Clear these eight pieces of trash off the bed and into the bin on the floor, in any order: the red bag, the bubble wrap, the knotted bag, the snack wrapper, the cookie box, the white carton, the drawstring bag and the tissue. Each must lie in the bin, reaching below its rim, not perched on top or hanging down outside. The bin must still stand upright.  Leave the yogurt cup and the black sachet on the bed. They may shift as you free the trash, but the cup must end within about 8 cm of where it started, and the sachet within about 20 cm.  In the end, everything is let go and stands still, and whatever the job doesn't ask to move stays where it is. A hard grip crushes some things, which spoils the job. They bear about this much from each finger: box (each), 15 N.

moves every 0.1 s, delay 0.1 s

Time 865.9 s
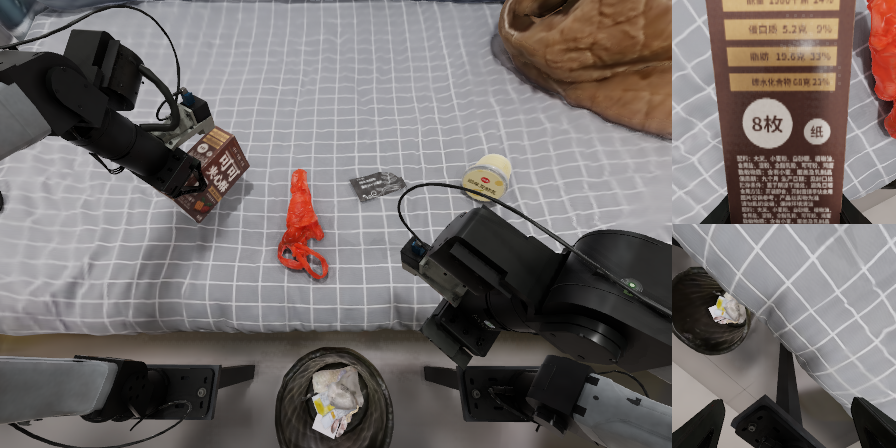C566 R541619266491599510566499575092 L437614316515597520582499443049

L518488455504519498500
L517489456504519498500
L517490455503519498500
L517490456503519498500
L516491456503519498500
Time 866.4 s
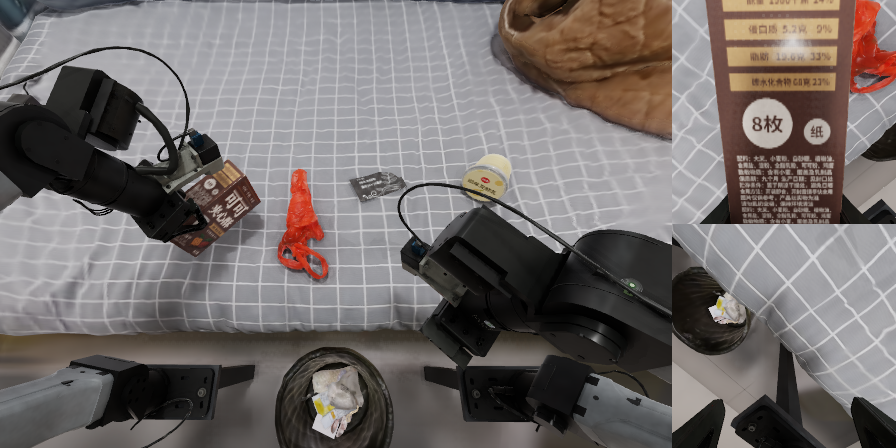C566 R541619266491599510566499575092 L443612297520597516567499426049

L516492456503519498500
L516493455503518498500
L515494455503518497500
L514494458502517497500
L511494470502513498500
